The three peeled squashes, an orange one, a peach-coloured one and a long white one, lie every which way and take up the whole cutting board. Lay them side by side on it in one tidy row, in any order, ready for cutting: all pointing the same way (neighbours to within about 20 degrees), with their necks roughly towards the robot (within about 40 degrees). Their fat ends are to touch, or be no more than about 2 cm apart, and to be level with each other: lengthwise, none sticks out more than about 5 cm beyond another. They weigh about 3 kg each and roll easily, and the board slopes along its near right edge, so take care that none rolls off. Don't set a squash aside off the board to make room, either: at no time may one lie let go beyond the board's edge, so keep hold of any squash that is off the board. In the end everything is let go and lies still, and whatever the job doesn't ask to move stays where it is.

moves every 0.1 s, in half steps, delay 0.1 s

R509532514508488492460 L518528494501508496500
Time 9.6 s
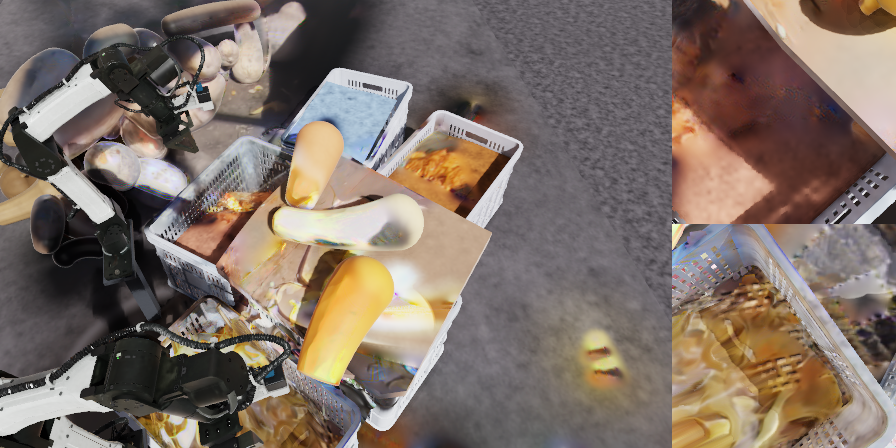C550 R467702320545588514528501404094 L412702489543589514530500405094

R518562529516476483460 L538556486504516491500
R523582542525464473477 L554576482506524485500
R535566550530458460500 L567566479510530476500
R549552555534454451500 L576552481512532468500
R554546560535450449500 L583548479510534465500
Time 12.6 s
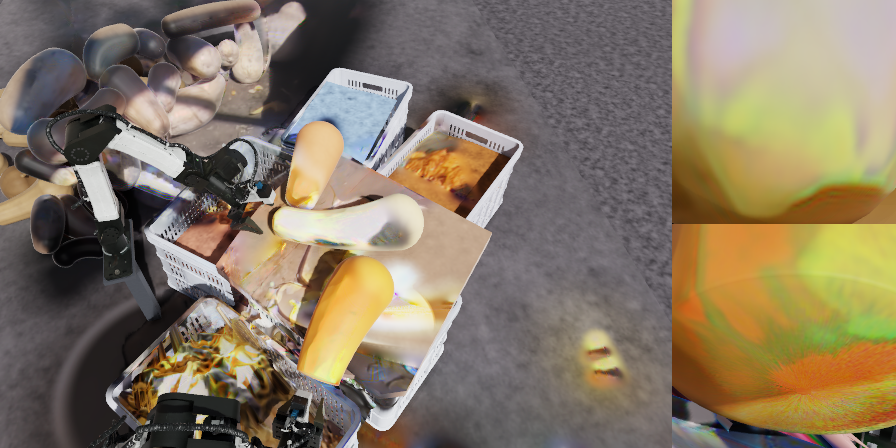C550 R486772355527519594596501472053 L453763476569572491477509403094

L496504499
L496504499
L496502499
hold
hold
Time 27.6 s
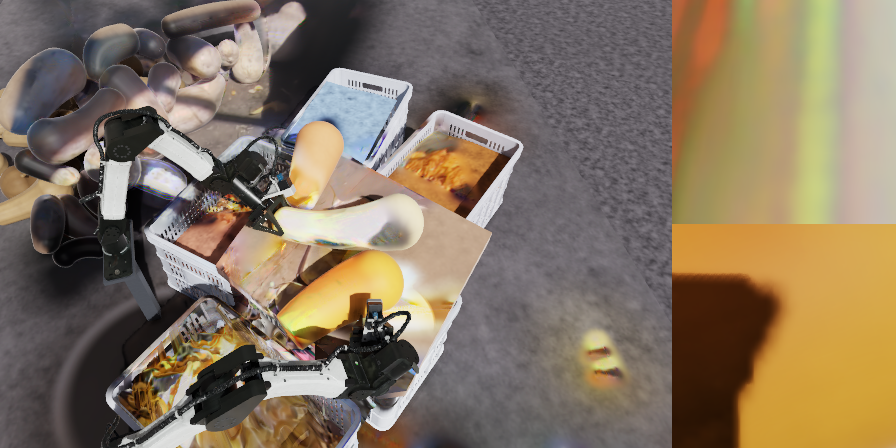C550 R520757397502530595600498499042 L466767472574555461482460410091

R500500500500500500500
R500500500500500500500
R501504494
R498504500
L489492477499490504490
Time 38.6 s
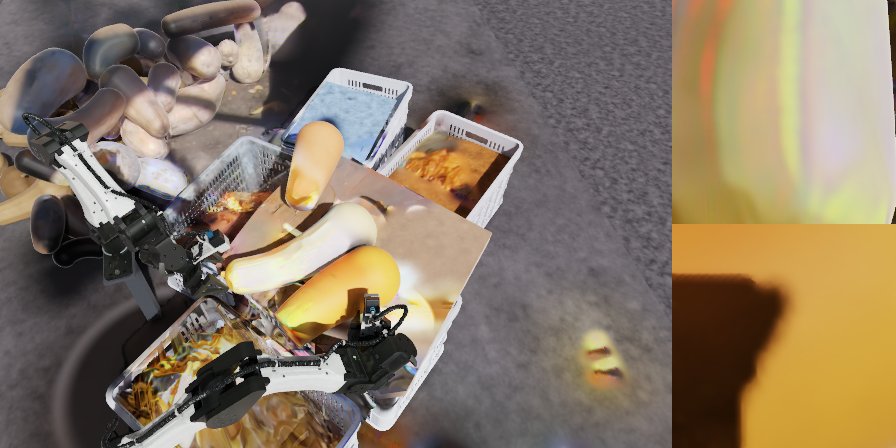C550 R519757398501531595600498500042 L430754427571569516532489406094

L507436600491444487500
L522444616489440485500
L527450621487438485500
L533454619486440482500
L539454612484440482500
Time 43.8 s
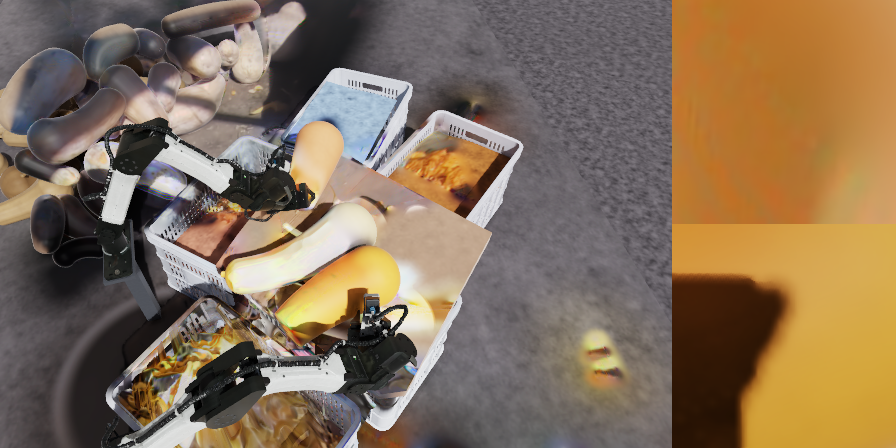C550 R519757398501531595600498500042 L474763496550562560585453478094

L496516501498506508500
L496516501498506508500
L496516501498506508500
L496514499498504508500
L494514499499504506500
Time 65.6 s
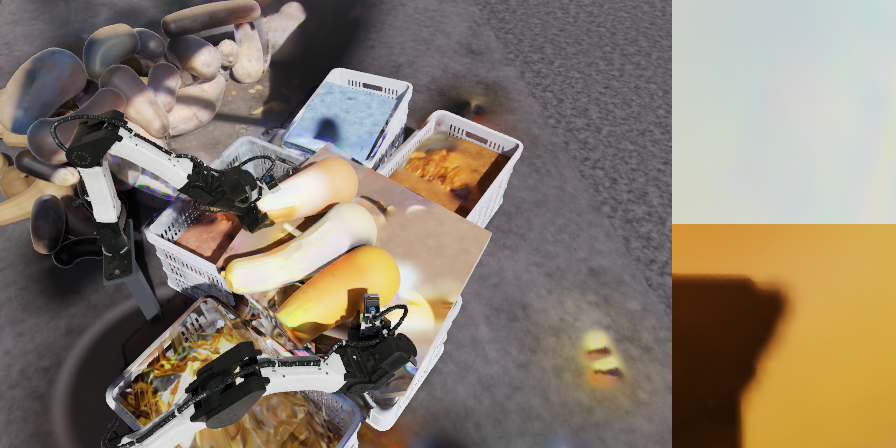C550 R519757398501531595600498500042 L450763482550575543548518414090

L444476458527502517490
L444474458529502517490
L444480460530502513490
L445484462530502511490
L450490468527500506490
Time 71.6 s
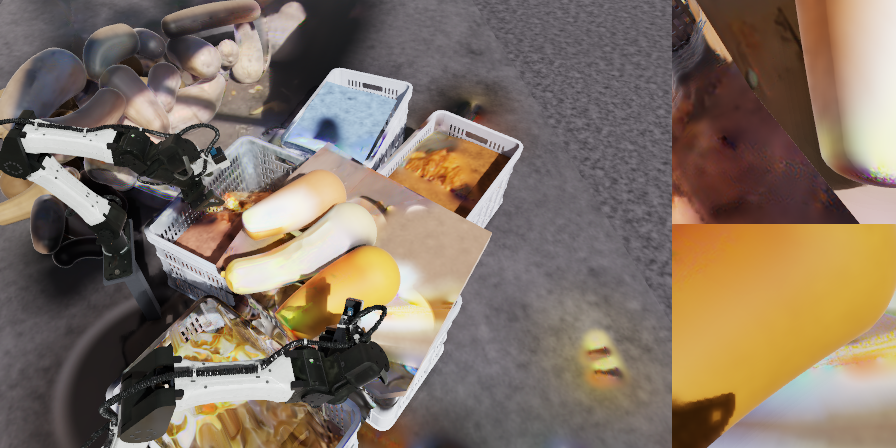C550 R509733375520549585597502476042 L423733476553576538541516410094

hold
hold
hold
hold
hold
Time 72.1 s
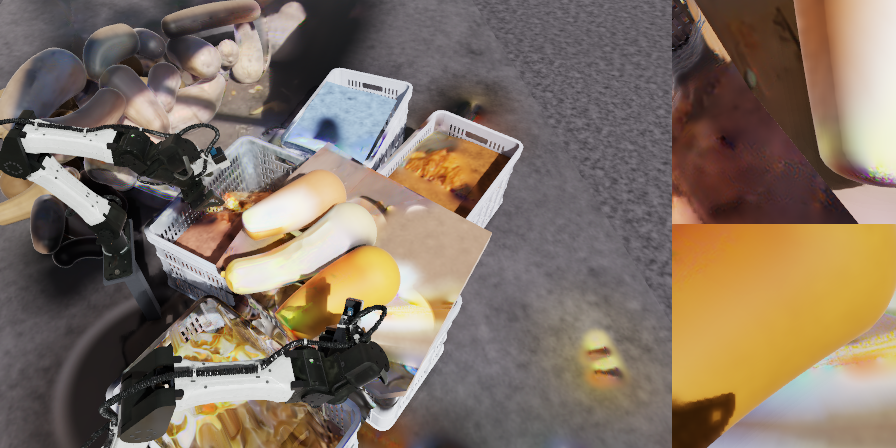C550 R509733375520549585597502476042 L423733476553576538541516410094

hold
hold
hold
hold
hold
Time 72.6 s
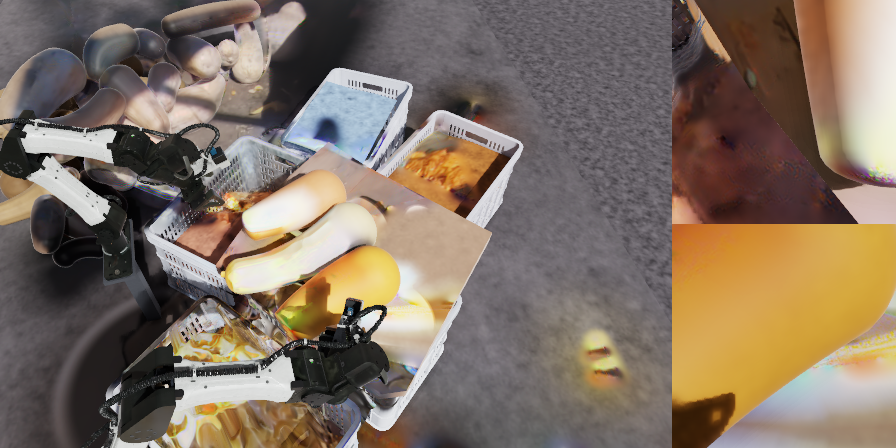C550 R509733375520549585597502476042 L423733476553576538541516410094

hold
hold
hold
hold
hold
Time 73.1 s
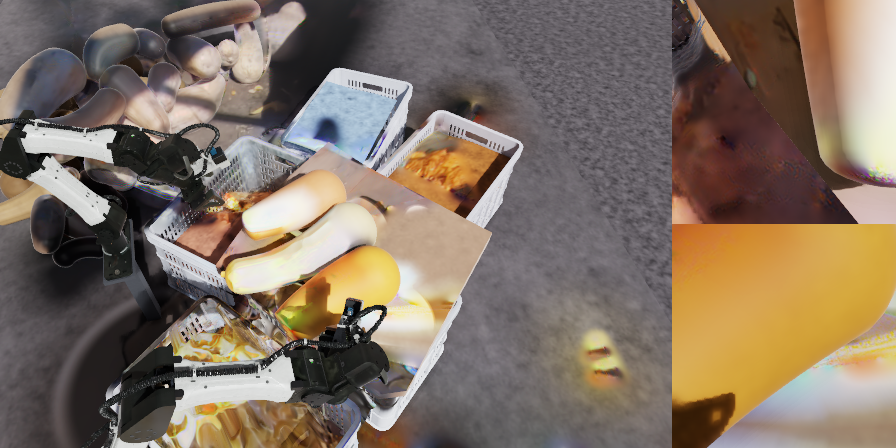C550 R509733375520549585597502476042 L423733476553576538541516410094

done
